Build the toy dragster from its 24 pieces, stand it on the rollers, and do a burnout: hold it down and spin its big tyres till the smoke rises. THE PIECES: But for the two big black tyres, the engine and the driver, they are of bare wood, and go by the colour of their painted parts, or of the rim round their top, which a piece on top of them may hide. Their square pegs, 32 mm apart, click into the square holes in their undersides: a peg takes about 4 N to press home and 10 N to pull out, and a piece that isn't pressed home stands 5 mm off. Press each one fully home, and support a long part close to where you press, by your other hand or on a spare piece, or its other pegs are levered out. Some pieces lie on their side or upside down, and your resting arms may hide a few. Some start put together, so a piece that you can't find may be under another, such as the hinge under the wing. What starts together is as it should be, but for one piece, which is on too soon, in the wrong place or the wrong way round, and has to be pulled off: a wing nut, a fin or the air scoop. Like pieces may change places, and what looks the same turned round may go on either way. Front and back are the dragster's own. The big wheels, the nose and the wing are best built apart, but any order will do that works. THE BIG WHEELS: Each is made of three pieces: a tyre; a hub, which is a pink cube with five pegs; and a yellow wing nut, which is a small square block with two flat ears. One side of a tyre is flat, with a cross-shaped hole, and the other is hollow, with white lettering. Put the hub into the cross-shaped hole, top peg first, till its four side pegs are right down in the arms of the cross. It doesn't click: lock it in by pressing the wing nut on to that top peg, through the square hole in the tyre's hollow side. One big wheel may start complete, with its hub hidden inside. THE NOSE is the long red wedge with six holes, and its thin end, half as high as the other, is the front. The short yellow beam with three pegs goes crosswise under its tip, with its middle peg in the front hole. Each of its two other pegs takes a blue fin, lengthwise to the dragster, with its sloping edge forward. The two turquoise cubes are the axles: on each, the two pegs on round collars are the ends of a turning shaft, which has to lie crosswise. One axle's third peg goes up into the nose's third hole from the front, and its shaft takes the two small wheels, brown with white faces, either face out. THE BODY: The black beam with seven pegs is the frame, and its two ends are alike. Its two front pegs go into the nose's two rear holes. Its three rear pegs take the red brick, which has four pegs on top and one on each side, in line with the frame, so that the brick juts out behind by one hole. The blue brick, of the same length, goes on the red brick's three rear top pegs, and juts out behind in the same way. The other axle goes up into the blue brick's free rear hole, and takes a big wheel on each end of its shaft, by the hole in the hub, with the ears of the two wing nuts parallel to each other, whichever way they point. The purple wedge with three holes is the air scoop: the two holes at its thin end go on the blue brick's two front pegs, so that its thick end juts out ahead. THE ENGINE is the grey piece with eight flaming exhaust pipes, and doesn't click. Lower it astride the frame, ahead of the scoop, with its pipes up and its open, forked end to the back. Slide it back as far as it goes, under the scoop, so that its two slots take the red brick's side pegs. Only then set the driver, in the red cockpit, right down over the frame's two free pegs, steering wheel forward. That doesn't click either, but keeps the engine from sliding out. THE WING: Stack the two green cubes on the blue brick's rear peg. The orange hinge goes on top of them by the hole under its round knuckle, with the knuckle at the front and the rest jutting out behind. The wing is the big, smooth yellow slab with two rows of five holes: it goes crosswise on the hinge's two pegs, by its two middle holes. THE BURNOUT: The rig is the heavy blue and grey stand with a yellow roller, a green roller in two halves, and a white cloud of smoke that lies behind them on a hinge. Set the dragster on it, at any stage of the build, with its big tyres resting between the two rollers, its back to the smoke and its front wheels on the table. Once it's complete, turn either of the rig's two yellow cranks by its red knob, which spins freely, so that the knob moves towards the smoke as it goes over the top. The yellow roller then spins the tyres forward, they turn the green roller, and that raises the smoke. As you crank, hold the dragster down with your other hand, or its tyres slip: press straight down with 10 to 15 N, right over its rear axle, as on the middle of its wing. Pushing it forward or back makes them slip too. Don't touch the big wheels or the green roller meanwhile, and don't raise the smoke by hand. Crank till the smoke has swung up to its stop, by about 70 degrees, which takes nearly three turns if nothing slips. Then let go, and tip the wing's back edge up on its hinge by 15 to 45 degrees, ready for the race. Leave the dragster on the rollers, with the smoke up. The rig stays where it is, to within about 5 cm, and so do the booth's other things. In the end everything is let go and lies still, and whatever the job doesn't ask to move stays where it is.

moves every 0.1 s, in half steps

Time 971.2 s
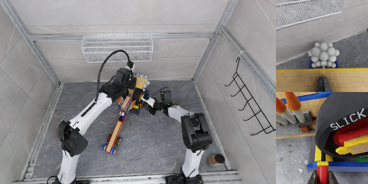C552 R510707378420550532535497594015 L494657397529547583594500467000

R516494535504504502490 L498520498496500504500
R513496529502502504490 L498520498496500504500
R509496524500500504490 L496518496494500504500
R507498520498500506490 L498518496494500504500
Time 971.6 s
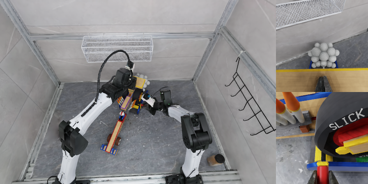C552 R510707378420551531535498594015 L494657397529547583594500467000

R503500516496498506490 L498518496494500504500
R501500514496498506490 L498518496494500504500
R503500514498498506490 L498518498494500504500
R503500516498498506490 L498518498496500504500
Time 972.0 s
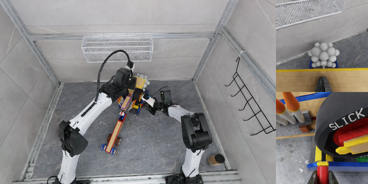C552 R510707378420551531535498594015 L494657397529547583595500467000

R503500516498498506490 L498518498
R503500516498498506490 L498518498
R503500516498498506490 L498518498
R503500516498498506490 L498518498
R503500516498498506490 L498518498
R503500516498498506490 L498518498
R503500516498498506490 L498518498
R503500516498498506490 L498518498
R503500516498498506490 L498518498
R503500516498498506490 L498518498
R503500516498498506490 L498518498
R516498535504504502490 L498524496494500504500
R530494553512510499490 L498528496492500506500
R545512570510512494490 L500528496492500506500
R558530587506516490490 L498528496492500506500
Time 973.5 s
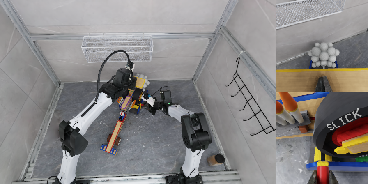C552 R511707379420551531535498594015 L494657397529547583595500467000

R558552587504516490490 L498526498494500504500
R555572577498514490490 L498526498494500504500
R546592556492514490490 L498526498494500504500
R540608540486512489490 L498526498494500504500
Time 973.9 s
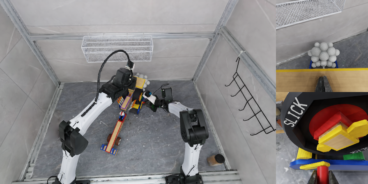C552 R513711385420551532535497594015 L494657397529547583595500467000

R529622513478510491490 L498526498494500504500
R520638491468508491490 L498526496494500504500
R519628485468508493490 L500526496494500504500
R510630466462506494490 L498526496494500504500
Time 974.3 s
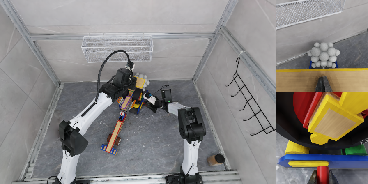C552 R514717387420551532535497594015 L494657397529547583595500467000

R498632448458504496490 L498526496494500504500
R489628433460500498490 L498524498494500504500
R480622419458496502490 L498524496492500506500
R472598413460494506490 L498524496492500506500
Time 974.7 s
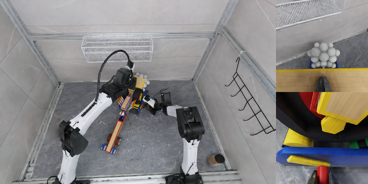C552 R513723385420551532535496593015 L494657397529547583595500467000

R468578406460492508490 L498524496494500504500
R462554406465488512490 L498524496494500504500
R462528414477486513490 L498524496494500504500
R463506428489484512490 L496524496494500504500
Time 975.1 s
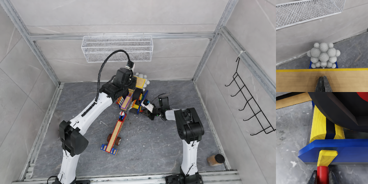C552 R510726376418550527535506594015 L494657397529547583595500467000

R463488436497484514490 L496524496494500504500
R464472446503484514490 L496524496494500504500
R466458454509484514490 L496524494494500504500
R471448467511486513490 L496524494494500504500
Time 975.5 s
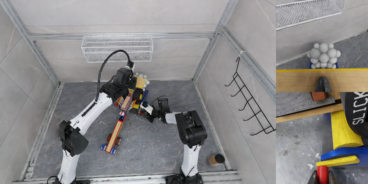C552 R508721370417549527534505594015 L495657398529546584595500468000

R475440477513486513490 L496522494492500506500
R480426495519488513490 L496522492492500506500
R484414509526490511490 L496522494492500506500
R483430511524490511490 L496522496494500504500
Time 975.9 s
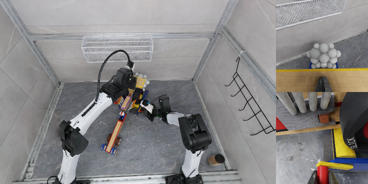C552 R508712370417546531535499594015 L494657398529547584595500468000

R489428520526492509490 L496522496494500504500
R495420526526492509490 L496520496494500504500
R502412538526496507490 L498520494494500504500
R510408548526498505490 L498520496494500504500
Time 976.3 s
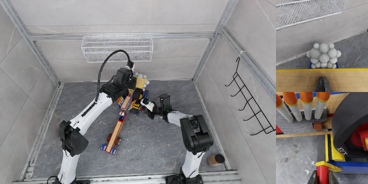C552 R509709373418546534535493593015 L494657397529547583595500468000

R517424557520502503490 L498520496494500504500
R525438563514506501490 L496520496494500504500
R533450572512508501490 L496520496494500504500
R542462580510510498490 L496520496494500504500
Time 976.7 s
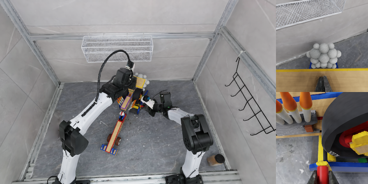C552 R510707376420549534536493593015 L494657397529547583595500468000

R548482582506512496490 L498518496494500504500
R552502584504514494490 L498518496494500504500
R554526581500514492490 L498518496494500504500
R557548577496516490490 L498518496496500504500
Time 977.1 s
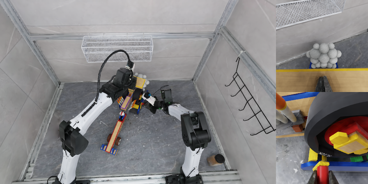C552 R512707381420550532535498593015 L494657397529547583595500468000

R551568568497514488490 L498518496
R547580562497514488490 L498516498
R544578552497514488490 L496516498
R530572535494510492490 L498518496
